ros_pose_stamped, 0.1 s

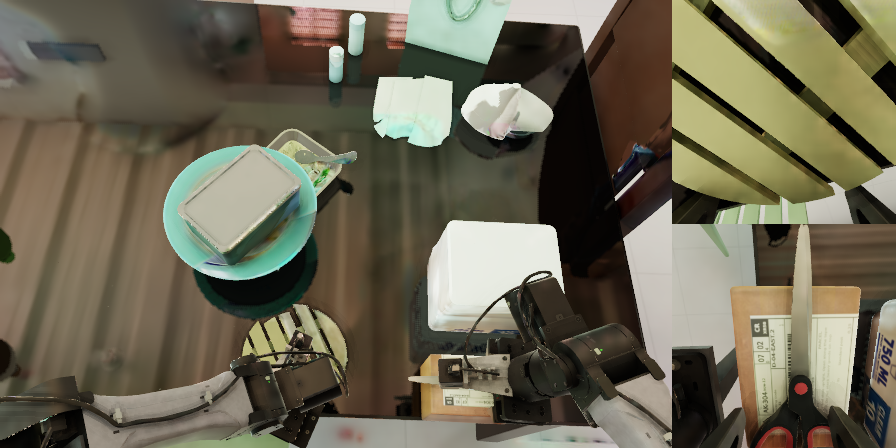R 140 -223 120, 2 19 -98, 100 -3 1, 60. L 115 93 12, 9 -1 -100, -36 -93 -3, 91. Camera 7 13 903, 44 0 -90, 3 -100 2
right_pose: {position: {x: 0.1404, y: -0.2233, z: 0.1200}, orientation: {x: -0.713, y: -0.694, z: -0.074, w: 0.062}}
right_gripper: {position: 0.0599}
left_pose: {position: {x: 0.1151, y: 0.0933, z: 0.0122}, orientation: {x: -0.982, y: 0.185, z: -0.044, w: 0.005}}
left_gripper: {position: 0.0910}

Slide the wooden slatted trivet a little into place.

right_pose: {position: {x: 0.1498, y: -0.2229, z: 0.1346}, orientation: {x: -0.707, y: -0.698, z: -0.097, w: 0.053}}
right_gripper: {position: 0.0604}
left_pose: {position: {x: 0.1448, y: 0.0826, z: 0.0155}, orientation: {x: -0.983, y: 0.169, z: -0.071, w: -0.002}}
left_gripper: {position: 0.0920}
